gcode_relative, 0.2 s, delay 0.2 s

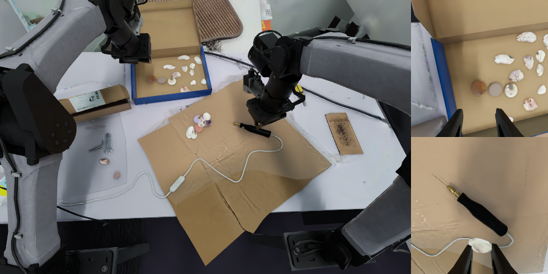R 324 -187 78, -4 -1 -100, 33 -94 0, 23. L 554 153 103, 38 -11 -92, -10 -99 8, 40. Camera 61 7 564, 42 -6 -90, -7 -100 3

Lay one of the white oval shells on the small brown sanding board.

T1 G91 G1 X-2.0 Y-23.7 Z-0.7 A0.1 B0.0 C-1.2 S21.1
T2 G91 G1 X0.0 Y0.0 Z0.0 A0.0 B0.0 C0.0 S38.9
